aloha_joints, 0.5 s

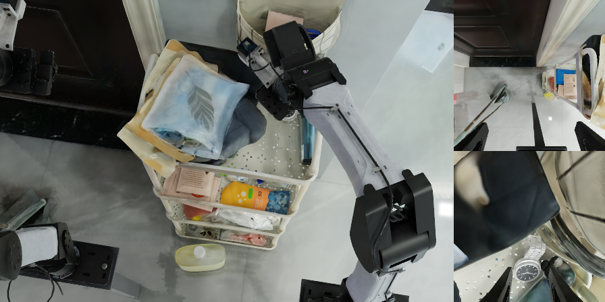R joints 30 103 86 -50 3 -25, 372 -80 363, 36 15 -92, 78 -60 20, 41. L joints 13 76 98 -85 6 12, 268 336 530, 46 1 -89, 1 -100 -1, 95. Camera -78 -53 1299, 32 5 -95, 16 -99 0
[0.231, 1.325, 1.707, -1.484, 0.100, 0.202, 1.00, 0.527, 1.803, 1.508, -0.881, 0.053, -0.432, 0.44]

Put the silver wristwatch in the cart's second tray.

[0.231, 1.325, 1.707, -1.484, 0.100, 0.202, 1.00, 0.543, 1.912, 1.600, -0.976, 0.115, -0.434, 0.44]
